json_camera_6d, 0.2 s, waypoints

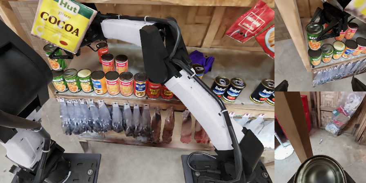R -300 -143 577, -92 39 7, -24 -70 67, 54. L -336 -65 430, 28 -29 91, 95 22 -22, 86. Camera 494, 0 -67 -74
{"right": {"position": [-0.300, -0.143, 0.577], "rotation": [-0.311, -0.597, -0.739, -0.244, -0.702, 0.670], "gripper": 0.054}, "left": {"position": [-0.336, -0.065, 0.430], "rotation": [0.140, -0.930, -0.341, 0.950, 0.223, -0.217], "gripper": 0.086}}

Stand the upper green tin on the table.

{"right": {"position": [-0.294, -0.178, 0.592], "rotation": [-0.283, -0.634, -0.720, -0.113, -0.723, 0.681], "gripper": 0.042}, "left": {"position": [-0.336, -0.065, 0.430], "rotation": [0.140, -0.929, -0.342, 0.950, 0.223, -0.217], "gripper": 0.086}}
